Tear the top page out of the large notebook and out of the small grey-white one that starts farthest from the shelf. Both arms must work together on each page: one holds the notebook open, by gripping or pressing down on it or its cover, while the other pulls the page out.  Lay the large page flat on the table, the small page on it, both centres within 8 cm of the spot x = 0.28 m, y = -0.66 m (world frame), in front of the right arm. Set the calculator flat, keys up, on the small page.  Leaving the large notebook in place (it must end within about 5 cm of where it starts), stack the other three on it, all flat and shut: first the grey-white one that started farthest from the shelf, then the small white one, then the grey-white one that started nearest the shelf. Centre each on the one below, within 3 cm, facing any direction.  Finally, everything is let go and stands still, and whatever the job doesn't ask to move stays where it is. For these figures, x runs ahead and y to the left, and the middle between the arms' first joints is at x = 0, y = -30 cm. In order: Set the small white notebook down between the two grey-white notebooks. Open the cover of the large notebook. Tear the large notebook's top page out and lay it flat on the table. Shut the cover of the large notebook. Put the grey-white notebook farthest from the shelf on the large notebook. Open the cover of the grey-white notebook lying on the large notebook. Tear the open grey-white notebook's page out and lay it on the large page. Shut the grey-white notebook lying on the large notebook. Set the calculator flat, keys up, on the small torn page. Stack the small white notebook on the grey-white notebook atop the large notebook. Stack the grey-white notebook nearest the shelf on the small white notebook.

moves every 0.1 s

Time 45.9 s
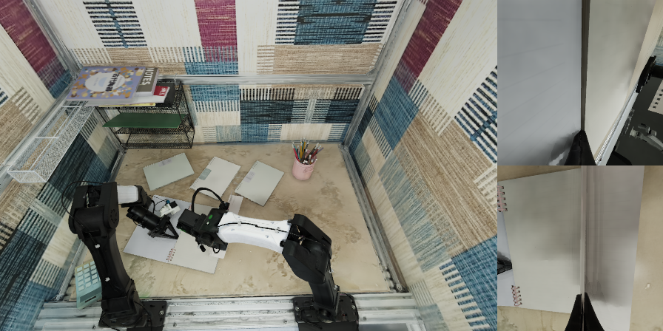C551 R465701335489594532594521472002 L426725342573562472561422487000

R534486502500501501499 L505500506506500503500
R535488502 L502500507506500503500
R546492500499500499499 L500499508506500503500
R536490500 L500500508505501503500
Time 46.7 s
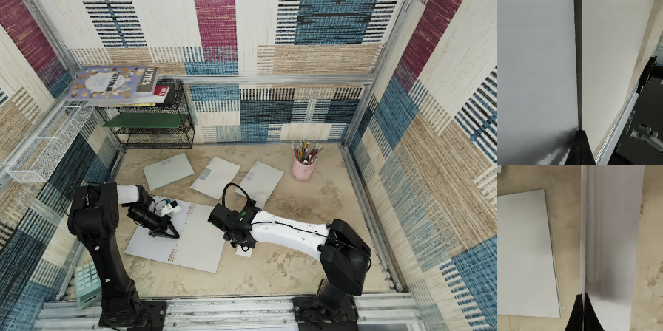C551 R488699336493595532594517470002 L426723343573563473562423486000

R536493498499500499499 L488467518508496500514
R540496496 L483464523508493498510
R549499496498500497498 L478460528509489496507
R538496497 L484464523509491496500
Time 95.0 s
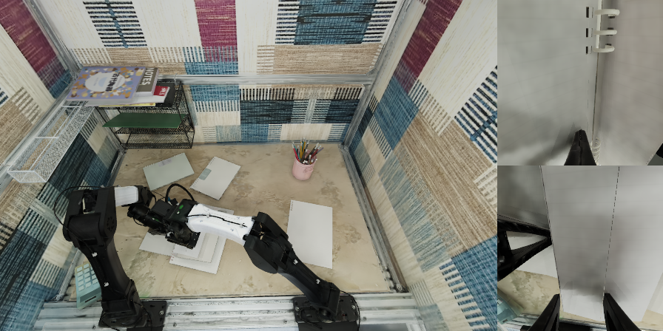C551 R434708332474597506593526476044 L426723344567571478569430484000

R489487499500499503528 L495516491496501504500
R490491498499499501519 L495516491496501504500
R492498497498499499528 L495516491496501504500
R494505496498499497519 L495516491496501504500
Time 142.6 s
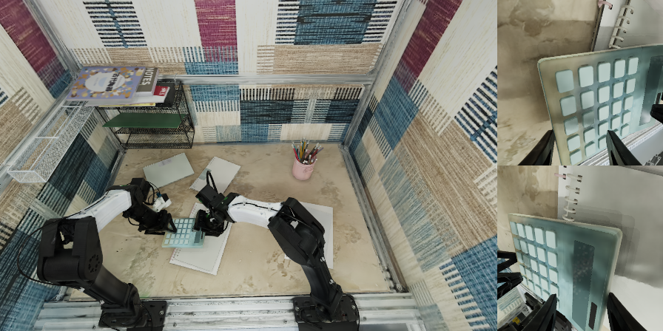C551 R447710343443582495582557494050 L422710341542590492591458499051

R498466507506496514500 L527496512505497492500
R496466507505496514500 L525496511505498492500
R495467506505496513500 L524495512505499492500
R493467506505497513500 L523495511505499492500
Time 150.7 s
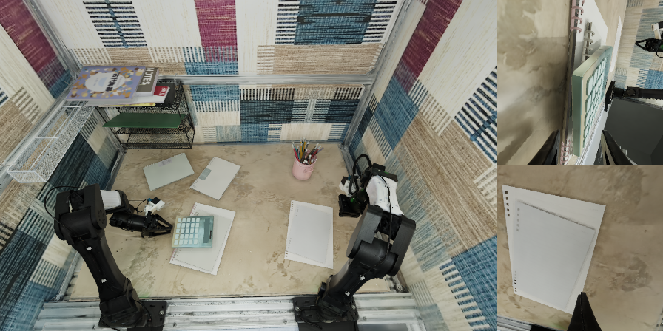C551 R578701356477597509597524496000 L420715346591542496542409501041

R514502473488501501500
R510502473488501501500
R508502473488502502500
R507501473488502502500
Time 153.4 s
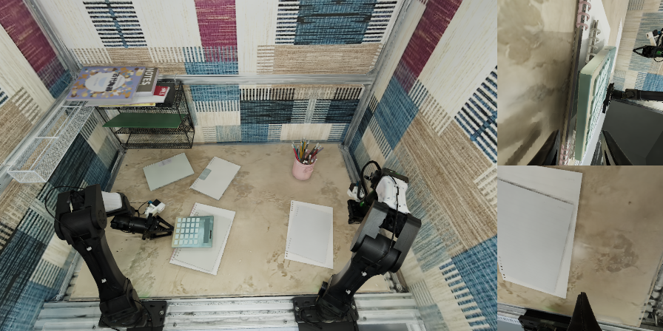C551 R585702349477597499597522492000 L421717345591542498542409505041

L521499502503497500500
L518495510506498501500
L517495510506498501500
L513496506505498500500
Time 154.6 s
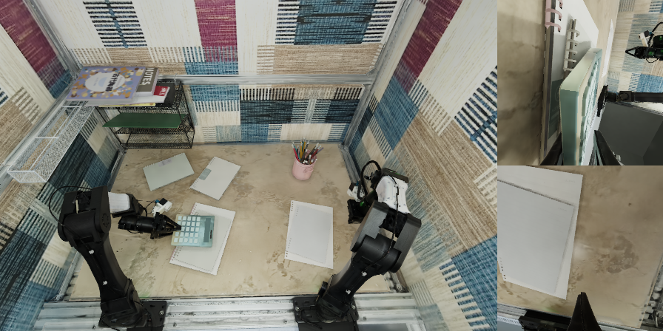C551 R585702349477597499597523492000 L429714346593536499536407504026

L502486500502499490494
L502490499501499492489
L501494500501499494491
L501495500502499496483
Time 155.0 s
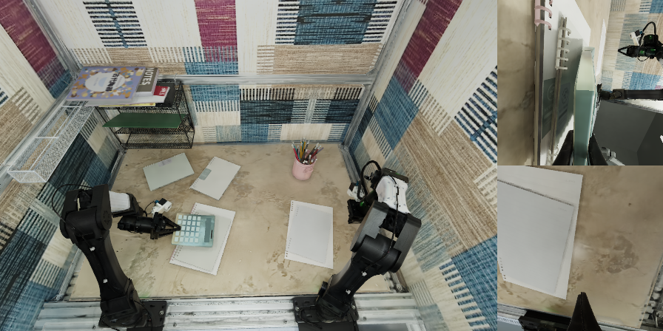C551 R585702349477597499597523492000 L430713345595531499531405504013

L500495501502499497488
L500497500501499499490
L499497500501499499490
L500491500500499499490
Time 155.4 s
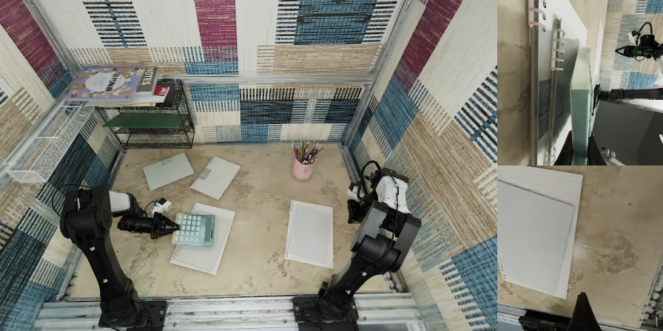C551 R585702349477597499597523492000 L430712345596530500530405503012

L500485500
L500477500501499498490
L500470501
L500472501502499498490
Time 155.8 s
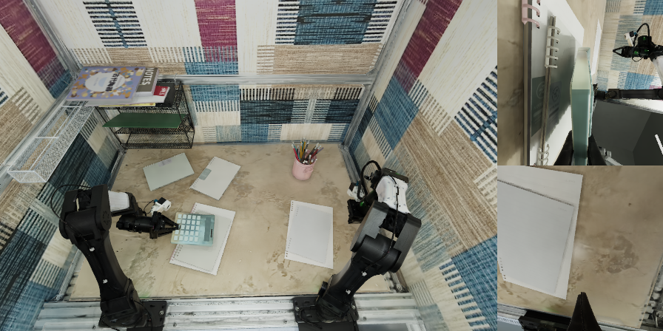C551 R585702349477597499597523492000 L430709345596529499529404505012

L500477501503499498490
L500483501502499498490
L500486501
L501487501503499499490
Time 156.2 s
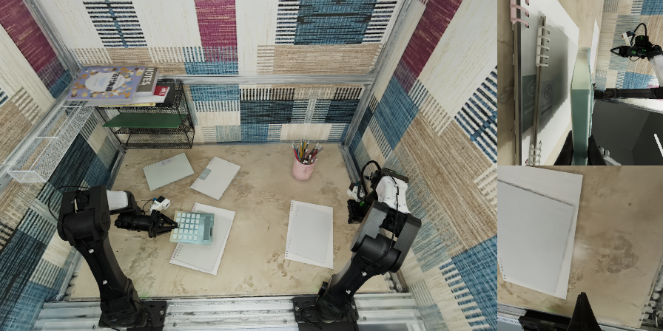C551 R585702349477597499597523492000 L430707345596528499528404506012

L501488502503499499490
L501489502503499499490
L501492501
L501495501
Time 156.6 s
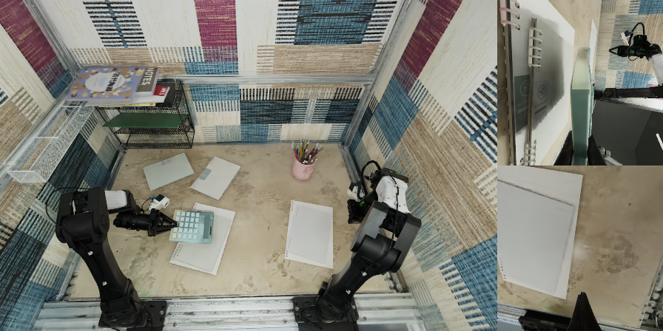C551 R585702349477597499597523492000 L430705345596528500528404504012

L500498501
hold
hold
hold
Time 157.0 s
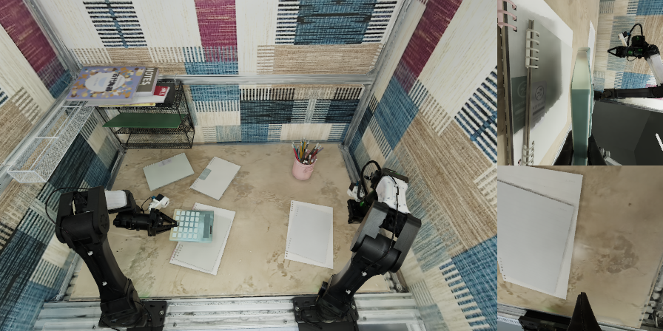C551 R585702349477597499597523492000 L430704345596527501527404503012

hold
L514496501
L529492501500501500490
L541489502500502500490
L534493503
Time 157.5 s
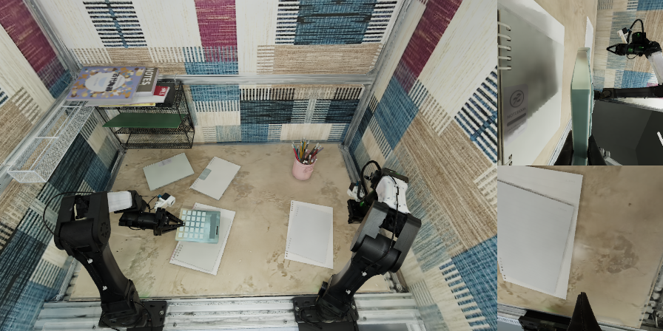C551 R585702349477597499597523492000 L438701344596528498528404501012

L532497508
L533500511499498499490
L541498511
L534495513
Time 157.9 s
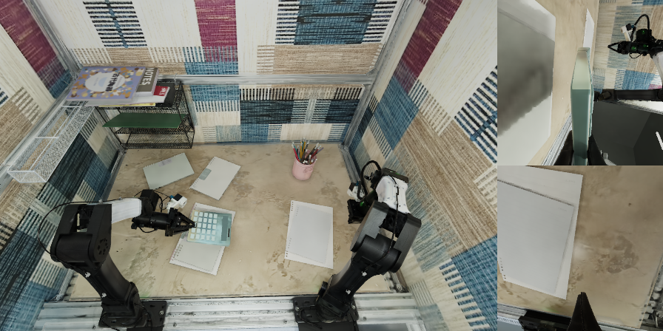C551 R585702349477597499597523492000 L449701342595530496530405504012

L534493517503498498490
L536493519503498498490
L544493517503499499490
L536493515505499499490
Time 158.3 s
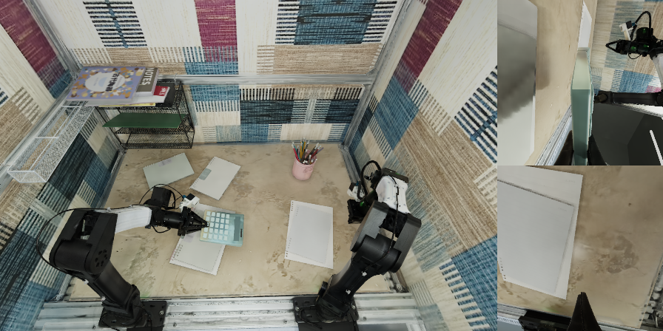C551 R585702349477597499597523492000 L460700343596528492529404508012

L535493519507497500490
L537494520507496500490
L544494520508496500490
L537496517508497500490
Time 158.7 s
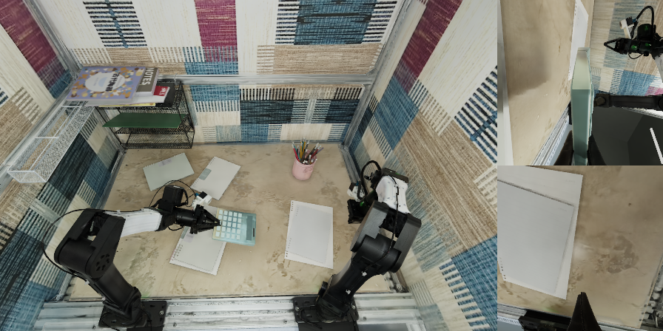C551 R585702349477597499597523492000 L471698343595528490529404507012

L537499520507496500490
L540500522507495500490
L547498524508495499490
L540494522510495498490
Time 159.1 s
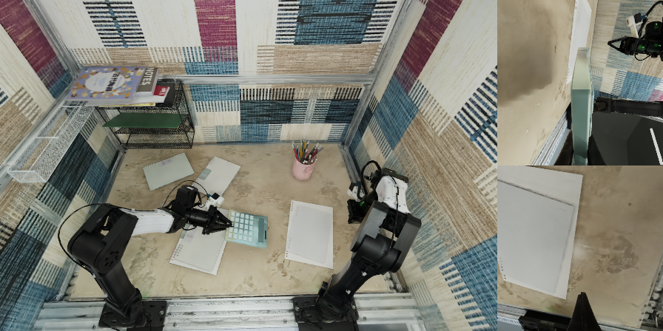C551 R585702349477597499597523492000 L481700343595530488531405509012

L540493524510495497490
L543493525510494497490
L550493526510494497490
L542493521510495497490
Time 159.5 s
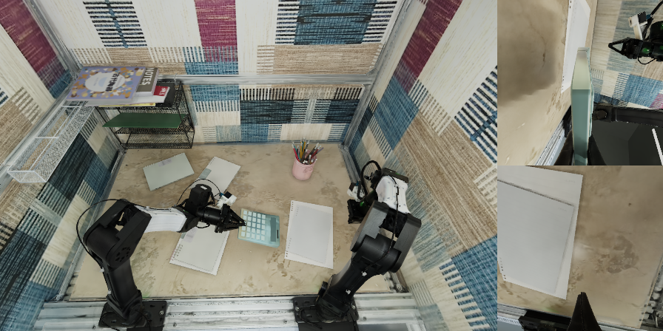C551 R585702349477597499597523492000 L492700344594531487532406509012

L542493520510495496490
L544494522510494496490
L551496523510494496490
L543494520509495495490
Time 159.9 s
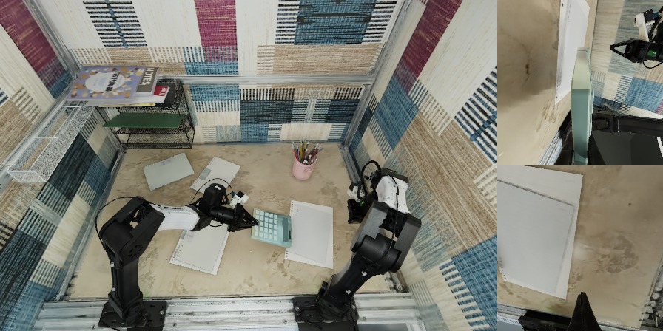C551 R585702349477597499597523492000 L505702345593533485534406507012

L543494519509495495490
L545494521509494494490
L553496522509494494490
L544496518509494494490
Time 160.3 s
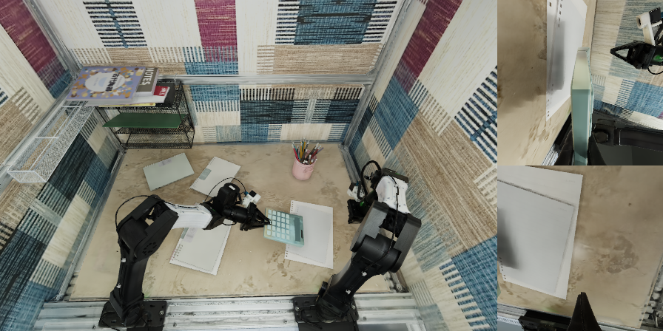C551 R585702349477597499597523492000 L515703347593533485534406507012

L544497516509495494490
L545497518509494494490
L553497520509495494490
L543497516508495494490
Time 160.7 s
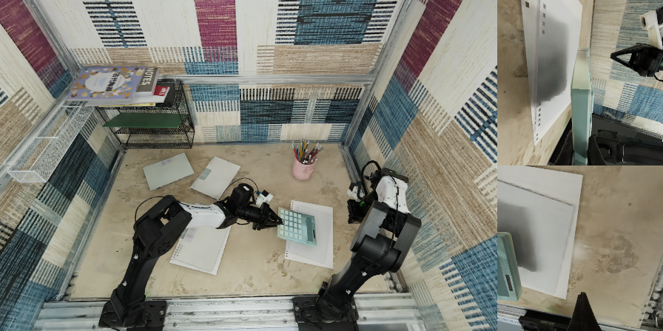C551 R585702349477597499597523492000 L528704348593533484534406504012

L542501514507495495490
L544505514506495495490
L551508517506495495490
L542506514506495495490
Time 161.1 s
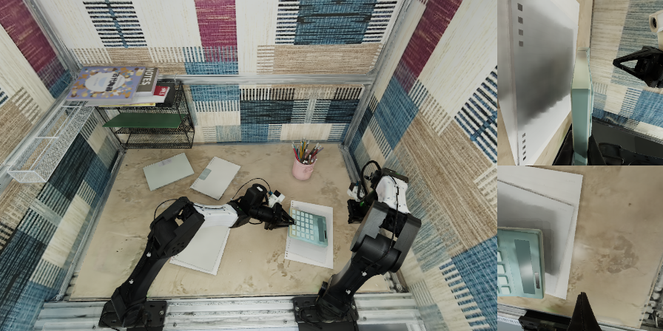C551 R585702349477597499597523492000 L538707349593533482534406503012

L527510511506494495490
L515513511506494496490
L512513514507493495490
L512515514507494495490
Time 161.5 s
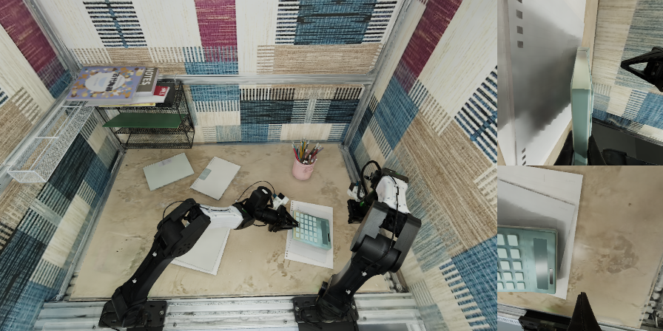C551 R585702349477597499597523492000 L542711348592533481534406503012

L511518513507494496490
L510520512506494497490
R487505498500502498500 L509520511505493497490
R473510496500503497500 L508520511504493498490
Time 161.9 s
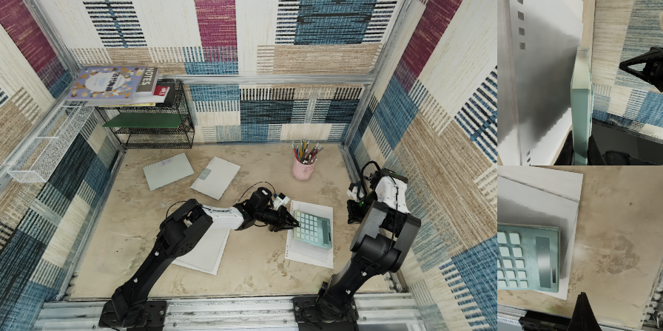C551 R583703348477597498597523491000 L543712349593531482532405501012

R475508495500503498500 L507519511504493499490
R477505499502504496500 L507518510503493500514
R484504502503506495500 L507518510503493501505
R482506500503506495500 L507518510503493501500
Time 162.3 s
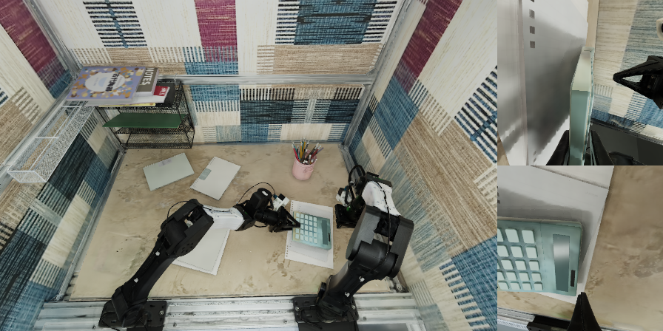C551 R575706347477597497597522490000 L543714349593532482533406502020

R484508501502504496500 L508513510505494502504
R491508503503504496500 L508506509506495502507
R497507504503504496500 L508497508506496501500
R498505504503503496500 L508492507507497500507
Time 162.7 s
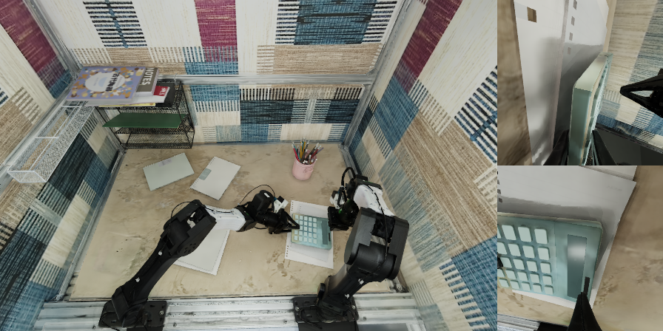C551 R570710346478598497597521487000 L543719350591538485539408504025

R499504504503502497500 L507492507507497500507
R498504504503501497500 L507492506507498501500
R498505503503501497500 L507492506507498501500
R498505502502501497500 L506492505506498501500
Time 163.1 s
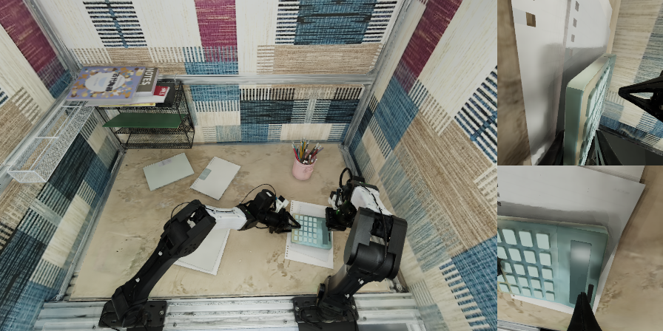C551 R569712347479598498597521487000 L543720350590542485542409502030

R500502502502501497500 L506494505506498502505
R501500502502501497500 L505495505506498503505
R502499502502501498500 L504496505506498503500
R502499501 L503497504505498502500
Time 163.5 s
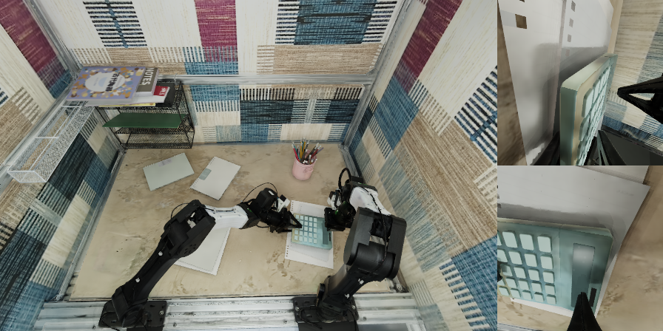C551 R568713347480598499597520487000 L544719350588545485545411501034

R502498500 L503497504505497501500
R501498500 L503497504505497500500
R501498500 L503497504505497500500
R501498501 L503497504504497500500
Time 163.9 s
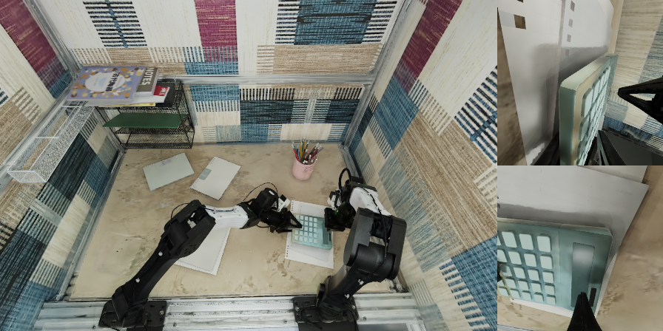C551 R568713347480598499597520486000 L544719350588545485546411500034

R501498501 L503497504504497500500
L502497504503498500500
L501497504
L500497503
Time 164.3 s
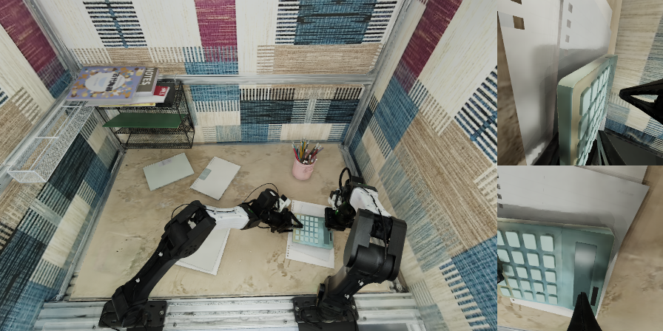C551 R569713347481598500597519486000 L545719351588546487546411498034

L499497503
L499497503
L499497502
L499497502
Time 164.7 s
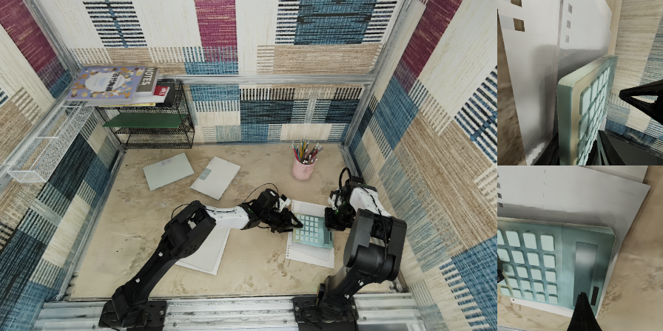C551 R568713347481598500597519486000 L545719351588546488546411498034

L499497502
L499497501
L500497500
L500498500
L500497500
L500497499
L501498498
L501498499
L500498499
L500498500
hold
R502508499 L501498499
R503516498 L501498499
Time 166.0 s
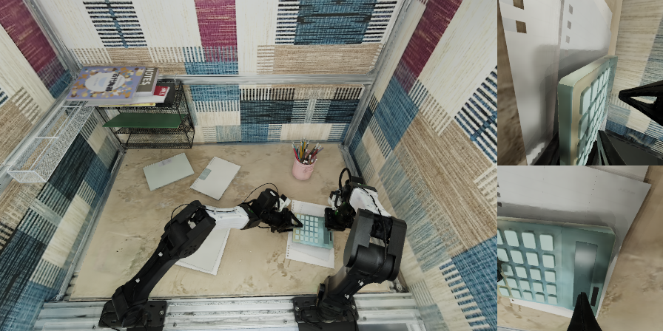C551 R568714347481598500597519486000 L545719351588547488547412498034

R503518499
R503516501
R504514502499500499500
R504513499497500499500
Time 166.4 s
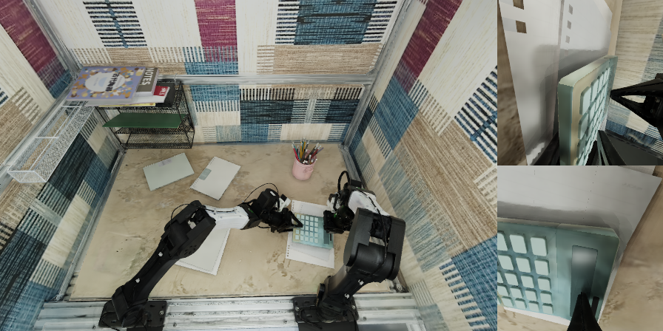C551 R568717346481598501597519487000 L545719351588547488547412498034

R503511497497500500500 L499497500
R503509497 L497495501
R503508497 L493495501
R502508497 L489494501
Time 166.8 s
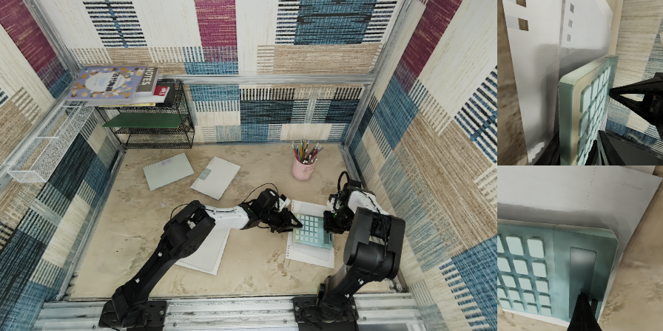C551 R568717347482598500597518487000 L544719351587547488547412498034

R502508497 L486493502
R502508497 L484493504
R502508497 L484491504501501497500
R502507497 L484490503501502497500
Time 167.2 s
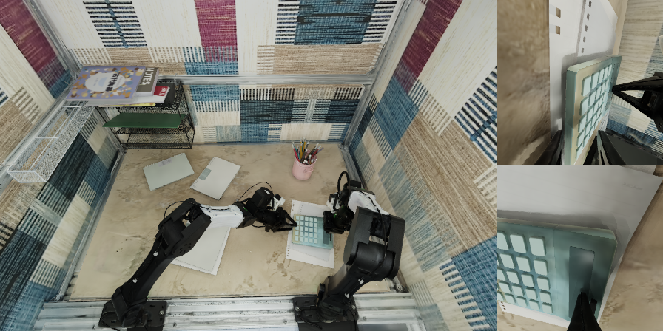C551 R569718347482598500597518487000 L538719352587548489549413500034

R502507497 L487485502502502496500
R502507497 L490484500502502497500
R502507497 L492485499501502497500
R502507497 L493487498501503498500
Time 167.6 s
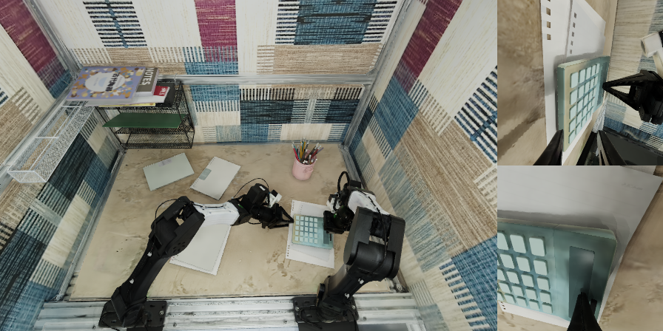C551 R569718347482598500597518487000 L535714353588547490547412499034

R502507497 L493492498
R502507497 L492496498
R502507497 L492498497
R502507497 L492498497
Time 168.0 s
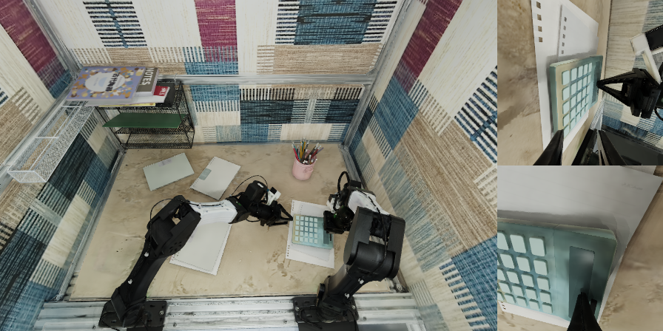C551 R569718347481598500597518487000 L534710354588546490546411497034

R501507497 L493498496
R501507497 L495499496
R501507498 L496501497
R502507497 L497503497
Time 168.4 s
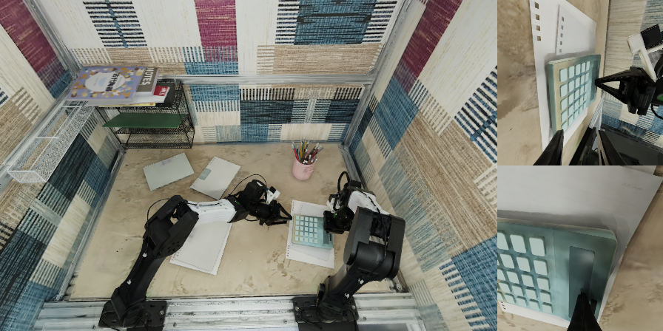C551 R569718347481598500597518487000 L533709354588546490546411497034

R502507498 L497504497
R501507498 L498504497
R501507498 L498503497
R502507497 L498503498
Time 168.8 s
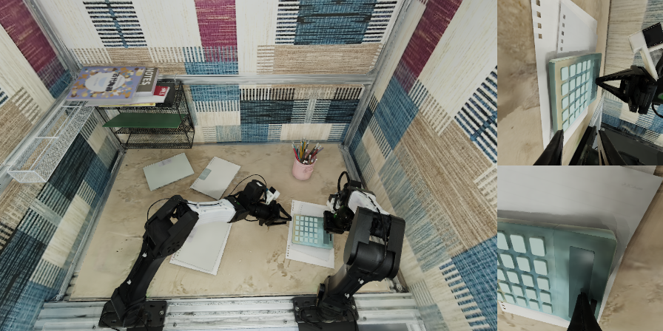C551 R569718347481598500597518487000 L533709353588546489546411497034

R502507498 L499502498
R501507497 L499502499
R501507498
R501507497
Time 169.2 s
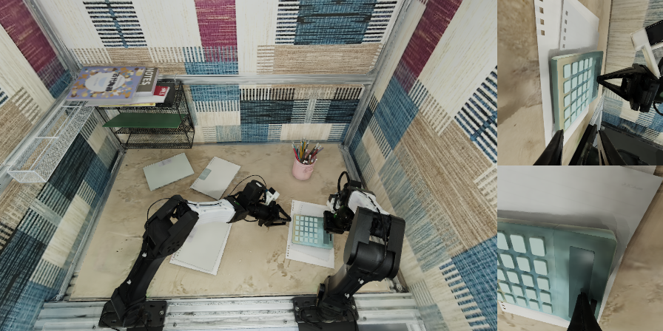C551 R569718347481598500597518487000 L532710353588546488546411498034

R502507498
R502507498
R502497498 L488496508503500504500
R503486499499500500500 L475492514506500508500
R504477500 L465488519509500512500
R508469501500500500515 L460485523510500513500
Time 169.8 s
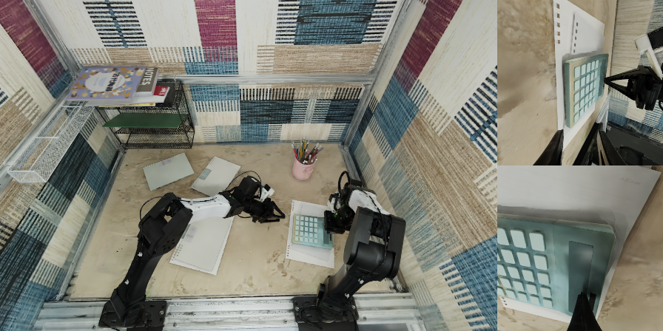C551 R569716346481598498597518486002 L525708357585552489552415494034

R512464502501500500515 L460487523511500514500
R513463500502500500512 L460491522510501515500
R509471498 L470497514508501513500
R509471497500499501523 L468498514507501513494
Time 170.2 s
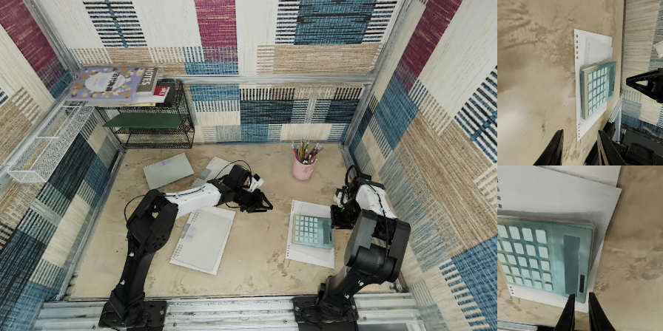C551 R573709347482598500597518485015 L514704363579561494559421487034

R511469496500498501522 L466498515507501513494
R515465498501499500511 L461495519508501513500
R511472497 L469493517508501510500
R510473495500498501523 L467493518508500510500
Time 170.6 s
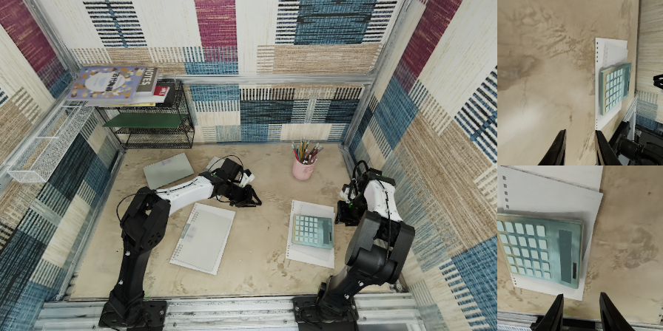C551 R577701348482598501597518485037 L504704368573568497567428482029

R511471495499498501523 L466494517508501511500
R515466496500499501511 L461494520509501513500
R510474497 L470494516507501510500
R504486494 L466494517507501511500
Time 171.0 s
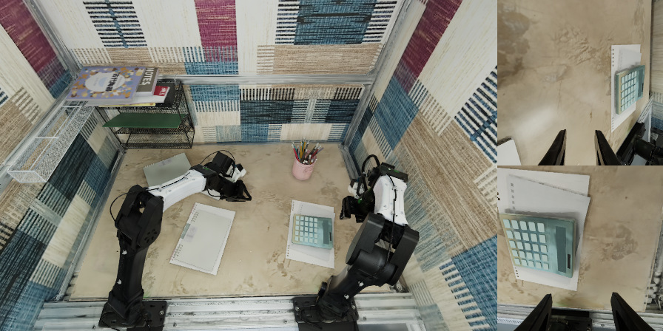C551 R581693347482598502597518486059 L493704374566575501573436476029

R498494494497498502500 L464495517507501511500
R499495496 L460495519508501512500
R500495498 L468495515507501510500
R501495499 L467495516507501511500
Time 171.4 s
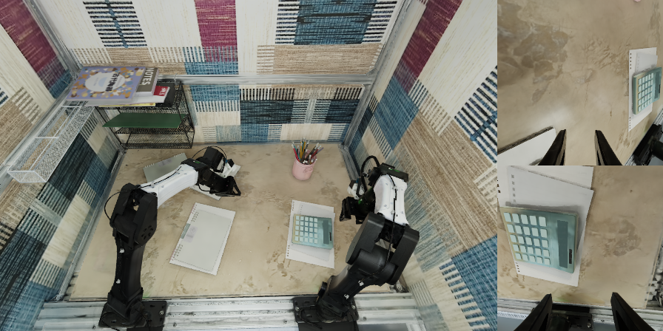C551 R581693346481598500597519487059 L483704379560580505577443473029

R501495500 L466495517507501511500
R501497500 L460496520508501512500
L468497515506501510500
L465500516506501511500
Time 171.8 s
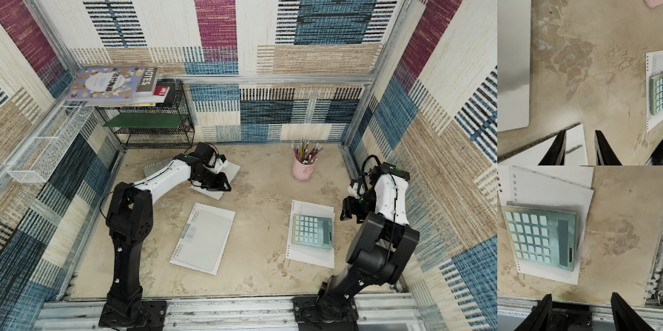C551 R581692346481598500597519487059 L472703385553584510582452468029

L464500517507501512500
L460500520508501513500
L468501516506501511500
L466502517506501512500
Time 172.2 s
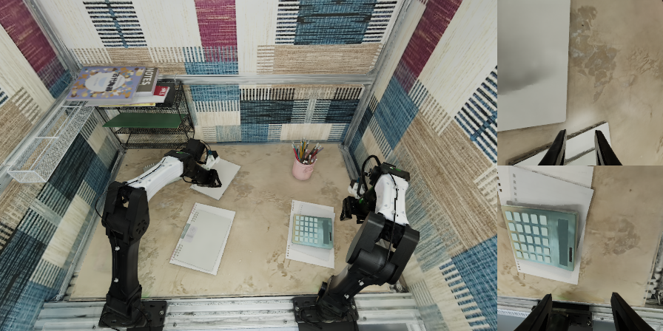C551 R581692346481598500597519487059 L463703390547587515585460465029

L465504517506501513500
L459507520506501514500
L466508516504500512500
L465512517504500513500
